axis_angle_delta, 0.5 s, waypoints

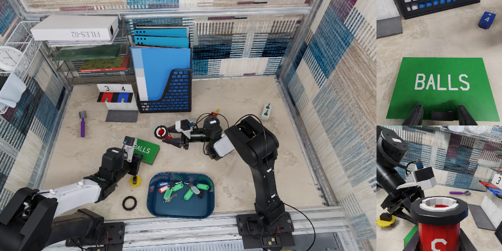R 316 44 141, 2 100 5, 98 -3 18, 40. L 283 175 50, 75 -31 -59, -38 -92 0, 42. Camera -148 -19 889, 56 -3 -83, -6 -100 0

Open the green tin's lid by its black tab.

right gripper: 0.0
left position: -0.1 -0.1 0.0; rotation: 0.26 0.65 -0.71 0.6; gripper: 2.0
